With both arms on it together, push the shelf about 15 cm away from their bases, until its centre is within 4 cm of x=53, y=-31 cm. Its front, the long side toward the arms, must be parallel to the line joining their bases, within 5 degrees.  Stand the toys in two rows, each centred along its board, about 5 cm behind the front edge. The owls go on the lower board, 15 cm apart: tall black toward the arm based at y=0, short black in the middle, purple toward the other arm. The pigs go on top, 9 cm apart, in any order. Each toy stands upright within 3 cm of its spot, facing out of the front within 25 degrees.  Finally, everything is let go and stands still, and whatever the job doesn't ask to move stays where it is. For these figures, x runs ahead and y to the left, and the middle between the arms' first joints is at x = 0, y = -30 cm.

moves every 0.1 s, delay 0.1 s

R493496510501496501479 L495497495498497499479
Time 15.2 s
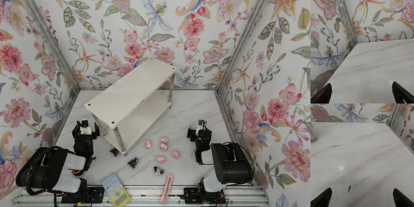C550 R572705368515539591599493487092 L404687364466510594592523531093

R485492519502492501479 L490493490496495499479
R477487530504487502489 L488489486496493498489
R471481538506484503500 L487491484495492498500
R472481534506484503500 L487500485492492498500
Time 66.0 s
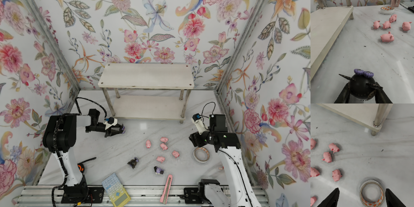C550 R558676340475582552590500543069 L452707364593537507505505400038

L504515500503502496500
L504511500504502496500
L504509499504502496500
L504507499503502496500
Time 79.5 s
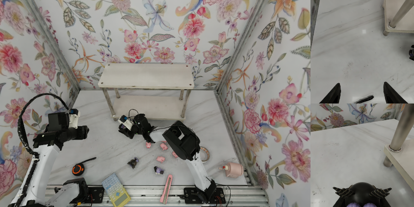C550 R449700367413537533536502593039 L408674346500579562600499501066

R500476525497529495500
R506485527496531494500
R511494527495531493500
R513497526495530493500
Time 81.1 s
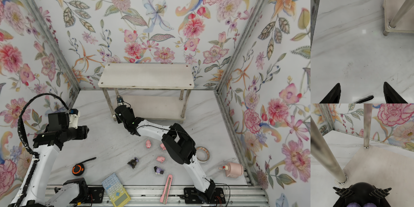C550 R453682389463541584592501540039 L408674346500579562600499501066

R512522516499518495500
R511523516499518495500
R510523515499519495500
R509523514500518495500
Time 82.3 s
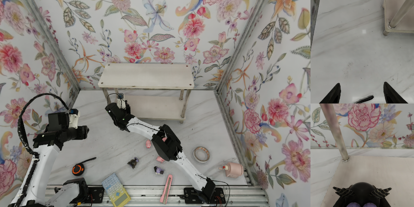C550 R455685400495535594600503504039 L408674346500579562600499501066

R507531500499505494500
R506531500499505495500
R506531500499504495500
R506532499499504495500
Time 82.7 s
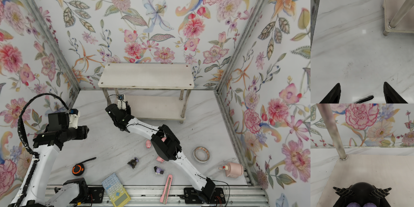C550 R455686401496534594600503503039 L408674346500579562600499501066

R507535499498504494500
R507536499498504494500
R506536499498504494500
R507537499498504493500
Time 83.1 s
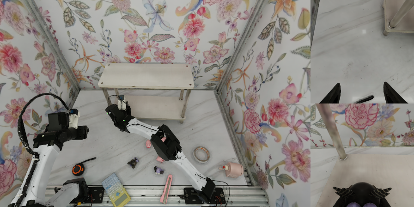C550 R455687401496534594600504502039 L408674346500579562600499501066

R507536499498504493500
R507534498498504493500
R507532498498504493500
R507531498498504494500
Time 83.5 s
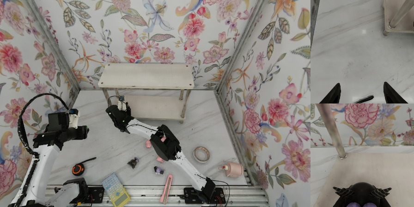C550 R455689401497534594600503502039 L408674346500579562600499501066

R507531498498504494500
R507531498498504493500
R506528498498503494500
R505518499499502496500
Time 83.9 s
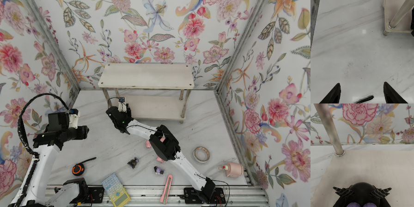C550 R456695400500536593600499500039 L408674346500579562600499501066

R503505500
R502497501
R501497501
R501498501
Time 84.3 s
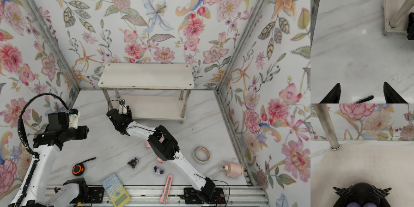C550 R456697400502536593600498499039 L408674346500579562600499501066

R501498501
R500498501
R500498501
R500498501
R500498500
R500498500
R500498500
hold
R500498500
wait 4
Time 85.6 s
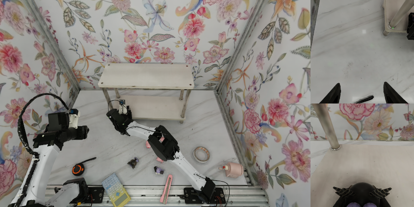C550 R456697400501535594600498499039 L408674346500579562600499501066

R500499499500500500527
R500498499500500500527
R500498500500500500517
R500496500
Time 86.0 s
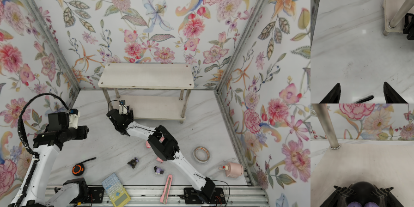C550 R457697400502536593600498499065 L408674346500579562600499501066

R499497500
R499497500
R499492493
R499487485
R503481473498500501500
R505474463497501503500
R504474470498501504500
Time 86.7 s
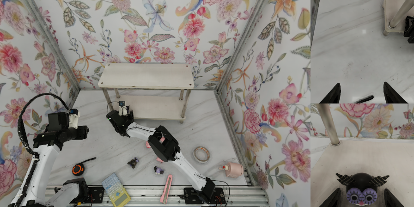C550 R457696394501538592600496500065 L408674346500579562600499501066

R514479473493503507500
R527491474487505508500
R528502475485505506500
R531504475483505508500
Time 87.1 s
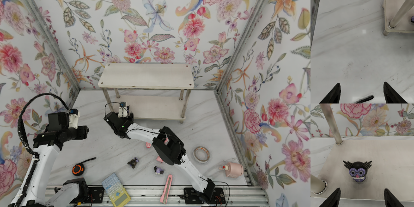C550 R461689385500544590600503498065 L408674346500579562600499501066

R534506474481506509500
R533510476482506507500
R535509476481507507500
R537511474479508508500
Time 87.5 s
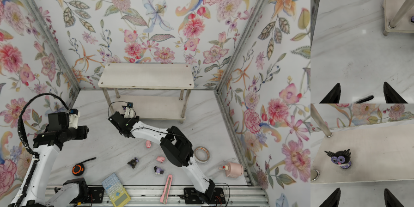C550 R470688379501557582599511491065 L408674346500579562600499501066

R534512476481507506500
R537512475479507507500
R539513474478508507500
R534513476480507505500
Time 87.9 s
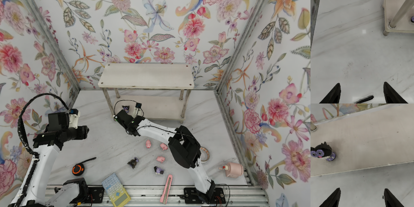C550 R480690373502570571597516482065 L408674346500579562600499501066

R535512475479507506500
R536514473477507507500
R531514475480506505500
R533512474479506506500
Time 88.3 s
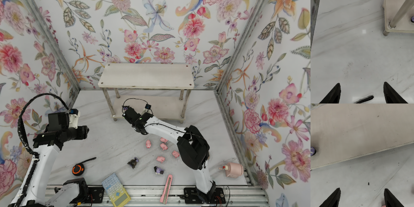C550 R491691368502581558594519472065 L408674346500579562600499501066

R534513471478507507500
R529513473480505505500
R531511472479507506500
R531510469478507507500
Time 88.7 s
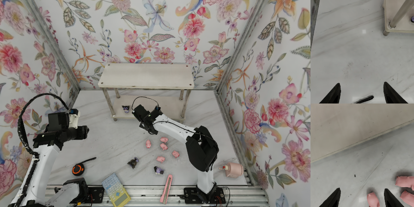C550 R499692363499589546591520463065 L408674346500579562600499501066

R528511470480506505500
R531510468478507505500
R531510465477507506500
R527511467479506505500
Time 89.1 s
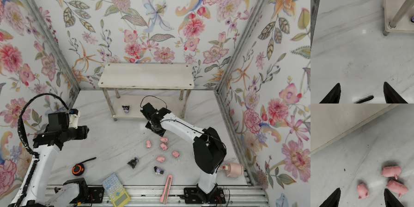C550 R508694357495595531586520453065 L408674346500579562600499501066

R530510464478507506500
R530510461477508507500
R526510465479507506500
R528510463478508507500
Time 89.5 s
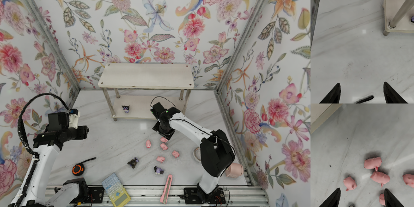C550 R518695350491598516580517443066 L408674346500579562600499501066

R527511461476507508500
R524510463478506506500
R523509463478506507500
R519509464480504507500
